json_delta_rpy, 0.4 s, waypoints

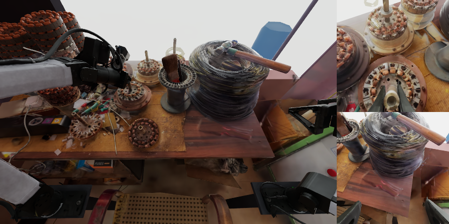R 178 -333 281, 78 20 -60, 24 -97 0, 90. L 443 194 147, 65 -32 -69, -44 -90 0, 15. Camera -26 24 549, 59 -1 -81, -1 -100 1

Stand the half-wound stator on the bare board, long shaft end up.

{"right": {"position": {"x": -2.3, "y": -3.7, "z": 7.5}, "rotation": {"roll": -0.1, "pitch": -1.3, "yaw": 0.0}, "grip": 1.00}, "left": {"position": {"x": 5.8, "y": -2.0, "z": 65.1}, "rotation": {"roll": -1.0, "pitch": -2.7, "yaw": 0.2}, "grip": 0.00}}
